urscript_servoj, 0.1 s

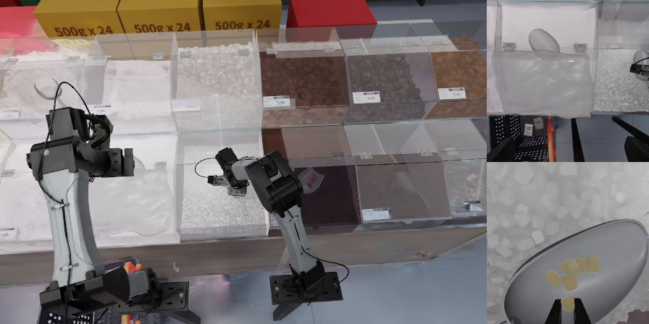R joints 29 129 76 -23 11 -53, 398 -48 66, 29 -6 -96, 94 -16 30, 12. L joints 13 76 98 -83 5 11, 275 277 446, 49 2 -87, 2 -100 -1, 92. Camera -141 -38 1064, 55 -3 -84, -6 -100 -1
servoj([0.5002, 2.2534, 1.3243, -0.4070, 0.1942, -0.9241]) # right
rq_move(221) # right
servoj([0.2285, 1.3309, 1.7153, -1.4524, 0.0923, 0.1884]) # left
rq_move(0) # left

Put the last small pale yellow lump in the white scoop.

servoj([0.5008, 2.2456, 1.3238, -0.4119, 0.1884, -0.9235]) # right
rq_move(255) # right
